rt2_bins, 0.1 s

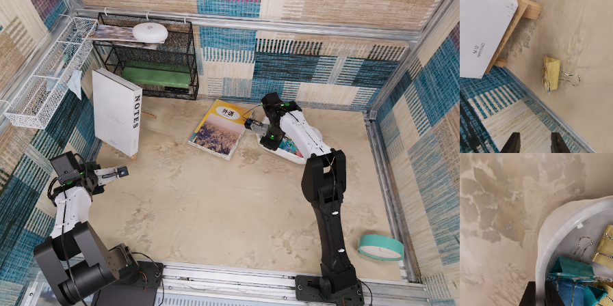R 482 -119 64, 16 4 -99, 90 -42 13, 7. L 283 466 117, 62 22 -75, -70 -26 -66, 25. Camera -99 0 928, 52 3 -85, 8 -100 1

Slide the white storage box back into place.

0 127 128 128 127 129 128 186 128 128 128 128 128 128 179
